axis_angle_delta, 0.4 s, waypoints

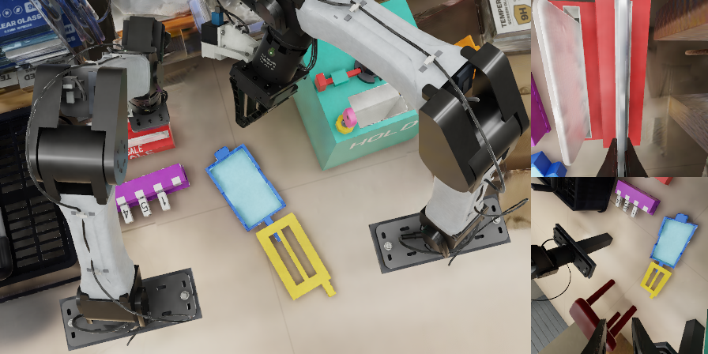R 219 6 332, -41 48 -78, 40 -67 -62, 24. L 342 176 83, 9 14 -99, 100 3 9, 7. Camera -8 36 1157, 16 -4 -99, -23 -97 0

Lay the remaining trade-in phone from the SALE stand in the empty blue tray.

right position: -0.9 0.7 -1.5; rotation: 0.97 -0.07 0.22 0.2; gripper: 6.6
left position: 0.0 -0.2 0.8; rotation: -0.40 -0.51 0.76 0.1; gripper: 0.0
